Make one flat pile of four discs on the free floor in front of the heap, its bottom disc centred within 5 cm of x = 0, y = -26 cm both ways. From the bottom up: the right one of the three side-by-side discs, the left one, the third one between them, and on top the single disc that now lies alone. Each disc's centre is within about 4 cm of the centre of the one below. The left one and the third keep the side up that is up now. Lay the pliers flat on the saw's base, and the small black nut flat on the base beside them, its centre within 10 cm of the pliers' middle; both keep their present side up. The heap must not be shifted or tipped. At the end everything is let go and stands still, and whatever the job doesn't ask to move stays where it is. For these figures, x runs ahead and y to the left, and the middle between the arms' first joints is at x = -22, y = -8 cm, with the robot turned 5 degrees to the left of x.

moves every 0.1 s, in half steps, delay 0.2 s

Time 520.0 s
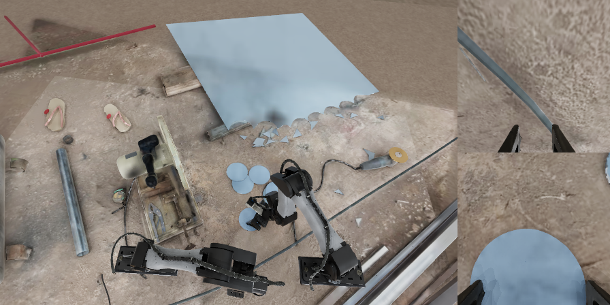C558 R533803347439577519548517586093 L512790272497600500483500401031

R496520446491502498500
R496520446491502498500
R495520448491504498500
R495518448491504498500
R497518449491504498500
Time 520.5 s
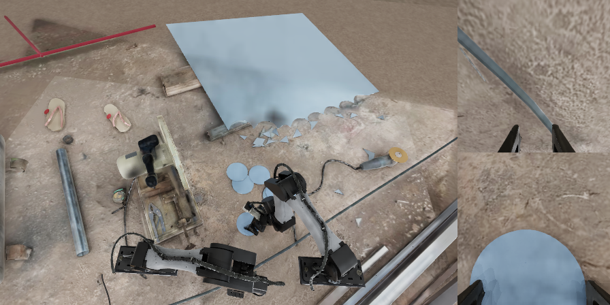C558 R529803342439577519548516586093 L512790272497600500483500401031

R498518451493504499500
R498518453494502498500
R497516452494502498500
R497516452493502499500
R497516452493504499500
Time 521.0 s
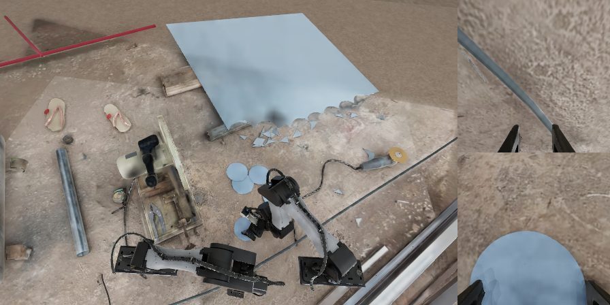C558 R526803336439577519548516586093 L512790272497600500483500401031

R503516463494504498500
R505516464494504498500
R508516467494502498500
R506516466494502498500
R506516468494502498500
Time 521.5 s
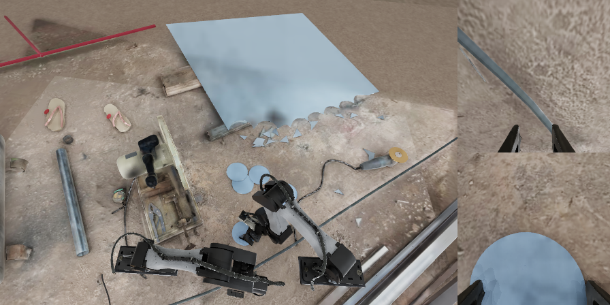C558 R523803331439577519548516586093 L512790272497600500483500401031

R506516468493500496500
R506516468494500498500
R506516466494500498500
R509516468494500498500
R511516472494502498500
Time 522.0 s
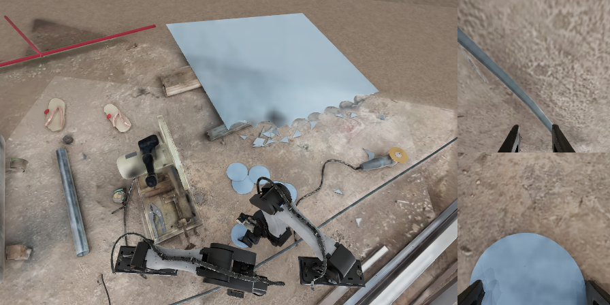C558 R522803329439577519547516587093 L512790272497600500483500401031

R514516481493502496500
R514516481493502496500
R514516481493500496500
R514516481493502496500
R514516481493500496500
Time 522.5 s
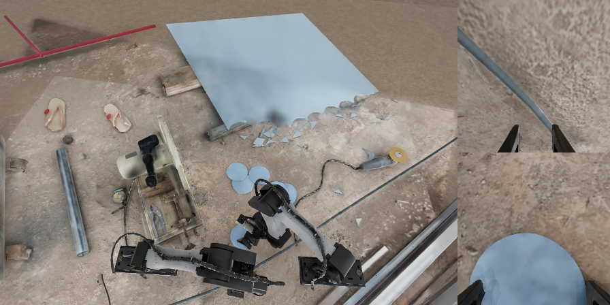C558 R521803328439577519547516587093 L512790272497600500483500401031

R514514481493500496500
R514514481493500496500
R514514481491500495500
R513512482491500495500
R512512484491500495500
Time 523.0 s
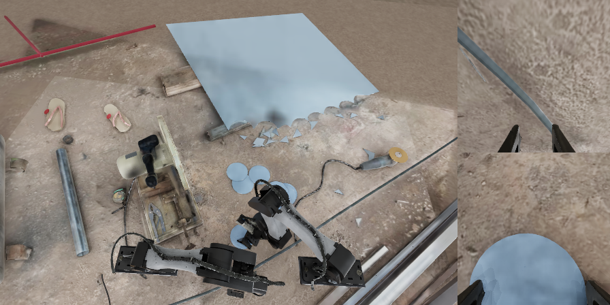C558 R521803328438576520547516587093 L512790272497600500483500401031

R513510485493490496500
R515510486494480495500
R516508488494470495500
R515508486493464496500
R509506489493456496500
R504506490494450495500
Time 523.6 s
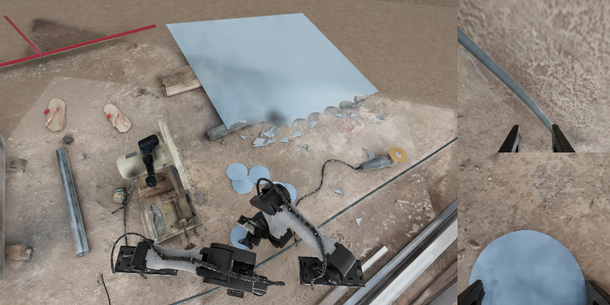C558 R522803327436575516540515590093 L512790272497600500483500401031

R501506490494444495500
R497506492495442496500
R495506496497444497500
R497504497498446496500
R500504500500448494500
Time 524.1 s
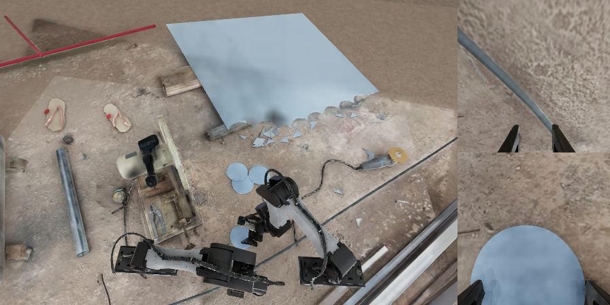C558 R522802327434575495512517598093 L512790272497600500483500401031

R500504500501450493500
R512510489498466490500
R525516474496480486500
R532516464496492483500
R533516457495496485500
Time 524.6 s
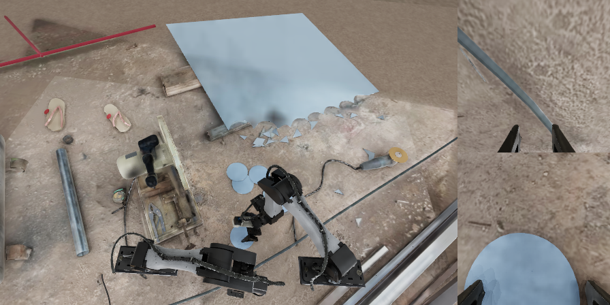C558 R519802328436573477485516597093 L512790272497600500483500401031

R533514450493498483500
R533514447493498483500
R530514447495500485500
R529514448495500485500
R528512450495502488500
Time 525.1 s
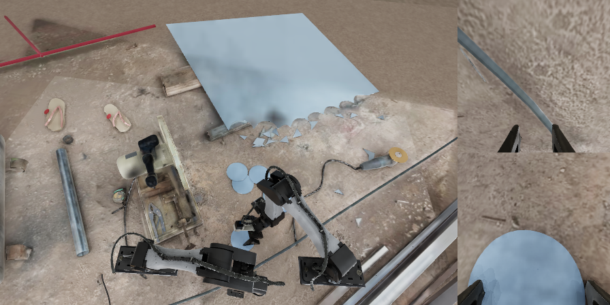C558 R520803323437574476482516597093 L512790272497600500483500401031

R525512456495502488500
R524512457496502489500
R522512463498502490500
R520512462499502492500
R520512462499502492500
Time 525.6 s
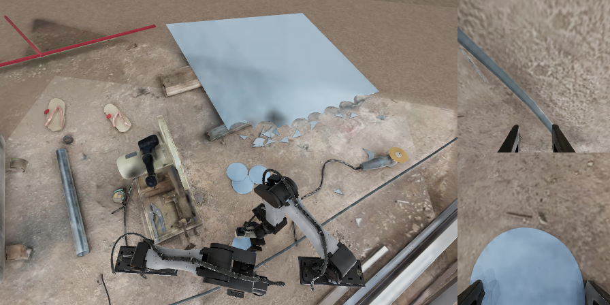C558 R522802315439575474481518597093 L512790272497600500483500401031

R520512465499502492500
R519512469499502492500
R520512475498504490500
R518510479498502490500
R520512477498502490500
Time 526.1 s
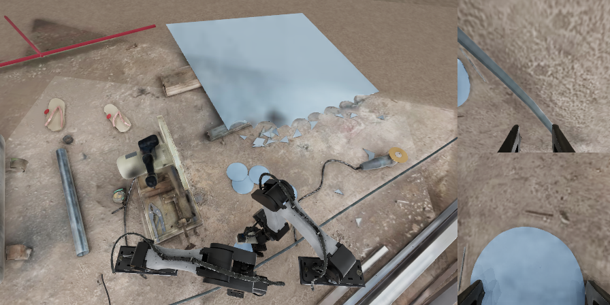C558 R523802309439575475481517597093 L512790272497600500483500401031

R518512476497502492500
R521510473497502492500
R520510477497502492500
R520510480496502489500
R516510488498502490500
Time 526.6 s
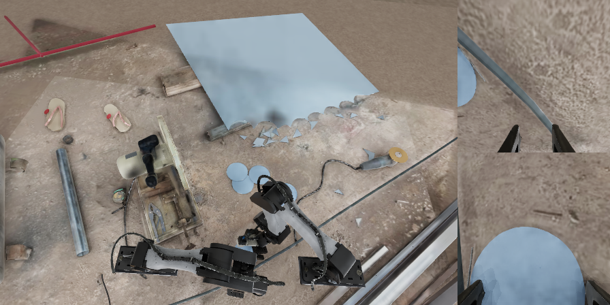C558 R524802307439575475481517597093 L512790272497600500483500401031

R516510490498500490500
R516510490498500490500
R516512490497500492500
R516512490497500492500
R516510490497500492500
R516510490497500492500
R507506498498500496500
R499502507500500500500
R497492513
R497482519
R496462520
R496442520
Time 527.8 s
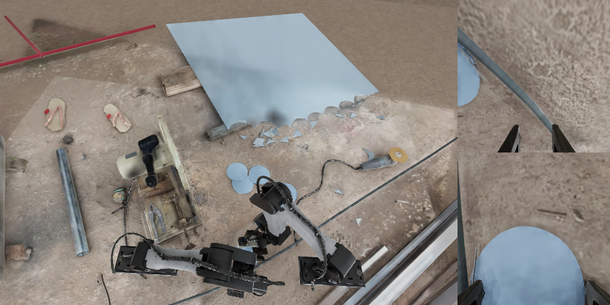C558 R524802306439575475482518597093 L512790272497600500483500401031

R485448556507510501500
R463462603516522506500
R451478629522526508500
R451480638523530507500
R454478641524532505500
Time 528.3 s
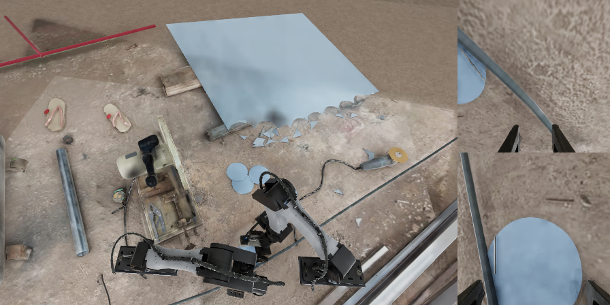C558 R528799306444578472489527596093 L512790272497600500483500401031

R455476639524532505500
R456472648526534507500
R456470653526536507500
R459466650526534507500
R461468657527536505500
